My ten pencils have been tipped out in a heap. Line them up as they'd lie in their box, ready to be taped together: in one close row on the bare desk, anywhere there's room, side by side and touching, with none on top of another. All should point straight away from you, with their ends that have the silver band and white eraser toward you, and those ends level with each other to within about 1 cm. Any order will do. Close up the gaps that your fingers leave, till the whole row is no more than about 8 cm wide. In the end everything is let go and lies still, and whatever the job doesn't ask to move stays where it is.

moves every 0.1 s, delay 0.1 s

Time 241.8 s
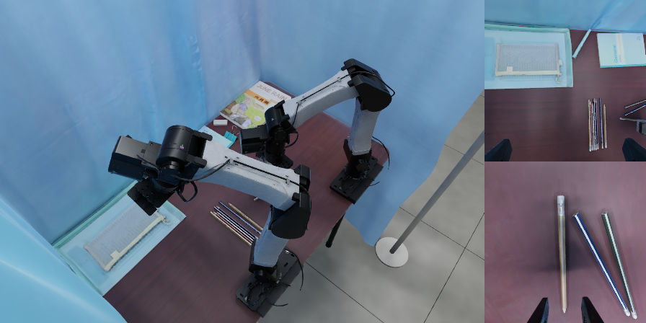C552 R518735411501600500435501576031 L448667360470585543567486573094

R504497502
R504497501
R504497501
R504497501
R504497501
R504497501
R504497501
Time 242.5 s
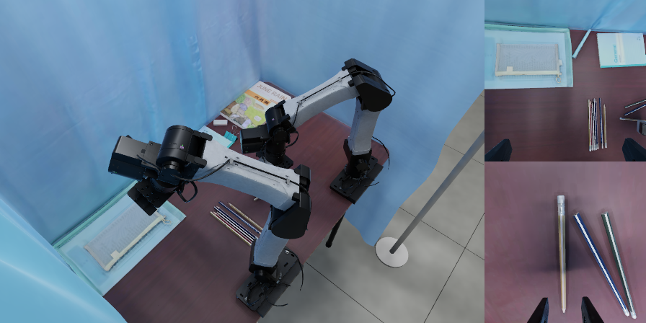C552 R518735411501600500435500576031 L448667360470585543567486573094

R503499501
hold
hold
hold
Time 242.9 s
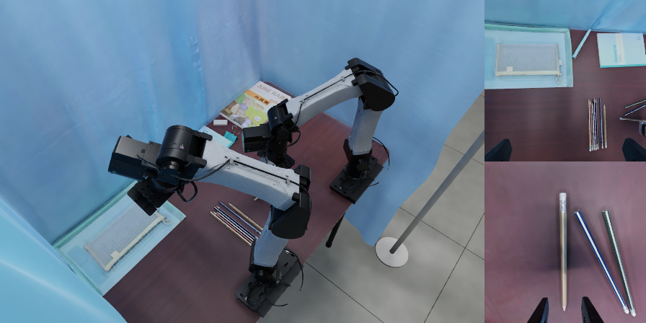C552 R519734411500600500434500575031 L448667360470585543567486573094

hold
R499510500
R499520499
R498528499
R497533499
R496530499
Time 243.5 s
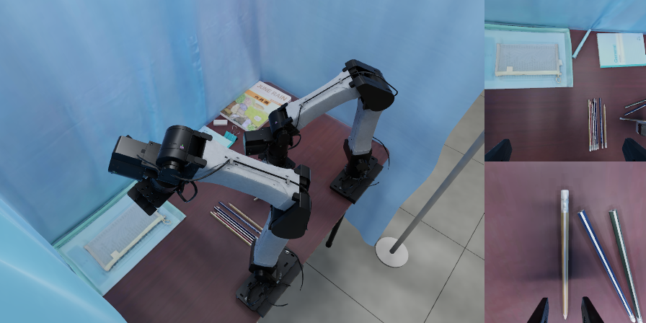C552 R520740411500600500434500575031 L448667360470585543567486573094

R495526499
R494519499
R495516499
R497514499
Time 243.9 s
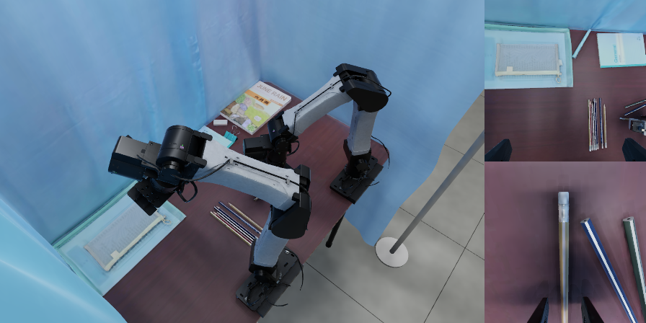C552 R519746411499600500434499575031 L448667360470585543567486573094

R499513499
R500509499
R501506500
R501504500
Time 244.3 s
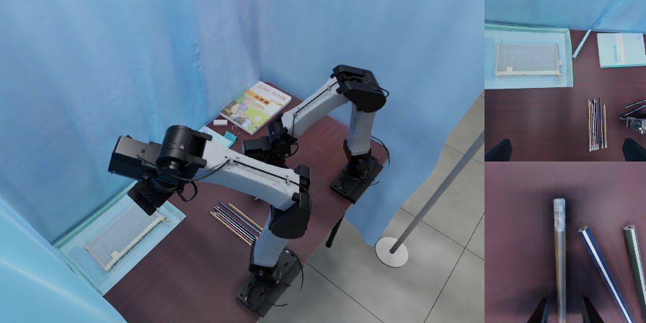C552 R518748411498600500434499575031 L448667360470585543567486573094

R502504500
R502504500
R502504500
R502504500
R502504500
R502504500
R501503500
R501502499
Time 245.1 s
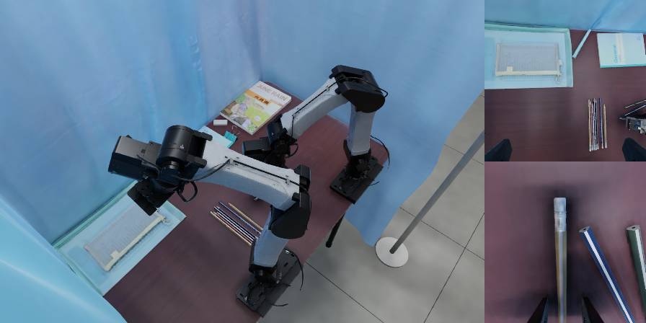C552 R519748411499600500434499575031 L448667360470585543567486573094

hold
hold
R500501500500500499468
R500501500500500499468
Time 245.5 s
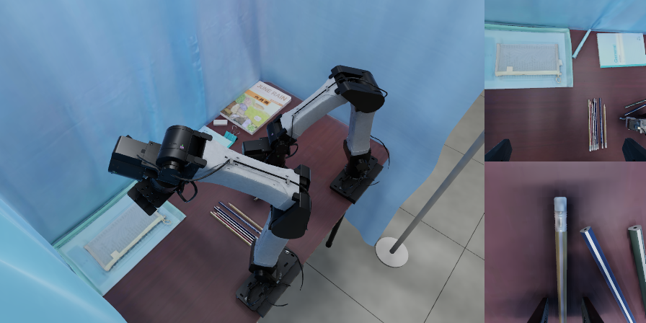C552 R519749411499600500434500575022 L448667360470585543567486573094

R499501500500500499488
R499501500500500500495
R499501500500500500495
R499501500500500500495
R499491500
R499481501
R499467501
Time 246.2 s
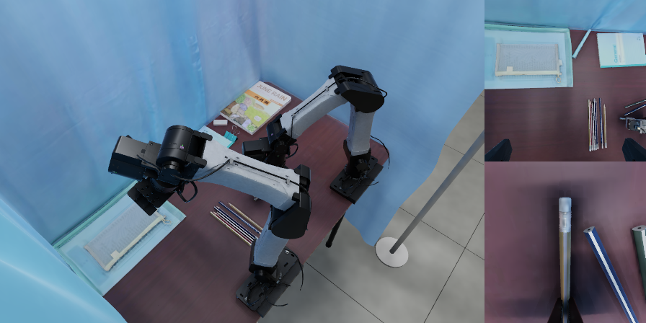C552 R519748411501600500434501575006 L448667360470585543567486573094

R499456500
R497457497500495501495
R498464495500489501495
R497474488501476499495
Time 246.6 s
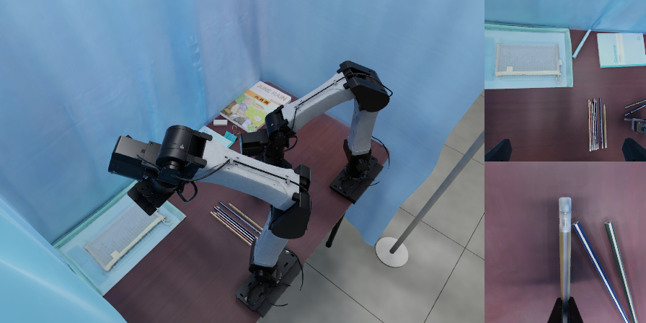C552 R516737411499600500432499574006 L448667360470585543567486573094

R495479482501465499495
R487483475500452500495
R483489472500444499495
R482495470501436498495
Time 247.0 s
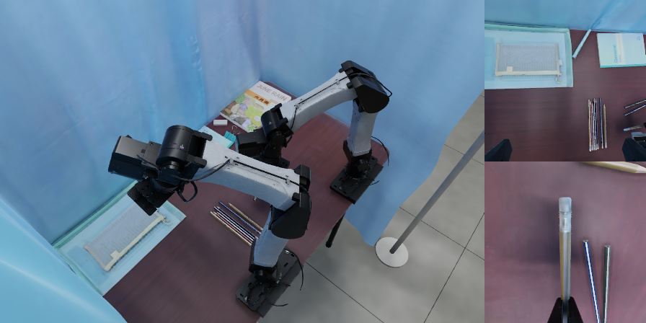C552 R513733405498600500412499548006 L448667360470585543567486573094

R481497468501431499495
R481500468500430499495
R481503469500431500495
R483508472500437499495
